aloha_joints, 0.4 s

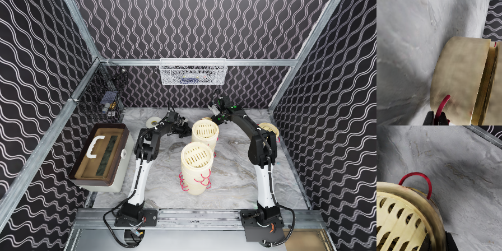R joints 17 132 119 -45 -7 -13, 542 -117 108, 45 27 -85, 53 -85 1, 15. L joints -9 145 108 -20 56 -38, 502 21 25, 8 -88 -47, 7 -47 88, 7. Camera -115 57 895, 62 0 -79, 0 -100 0
[-0.162, 2.531, 1.878, -0.341, 0.979, -0.668, 0.07, 0.305, 2.298, 2.072, -0.791, -0.119, -0.234, 0.16]

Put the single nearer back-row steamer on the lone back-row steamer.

[-0.162, 2.531, 1.878, -0.341, 0.979, -0.668, 0.06, 0.306, 2.307, 2.047, -0.768, -0.113, -0.226, 0.00]
